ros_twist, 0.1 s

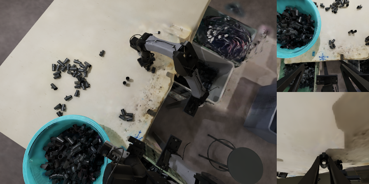R 397 -236 17, -20 14 -97, -54 -84 0, 22. L 271 228 316, 45 -2 -89, -2 -100 1, 92. Camera 288 80 848, 9 -15 -98, -87 -50 0

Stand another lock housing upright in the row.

right_twist: {linear: {x: 0.122, y: -0.007, z: 0.066}, angular: {x: -0.40, y: -0.84, z: 0.75}}
right_gripper: {position: 0.009}
left_twist: {linear: {x: 0.000, y: 0.000, z: 0.000}, angular: {x: 0.00, y: 0.00, z: 0.00}}
left_gripper: {position: 0.092}
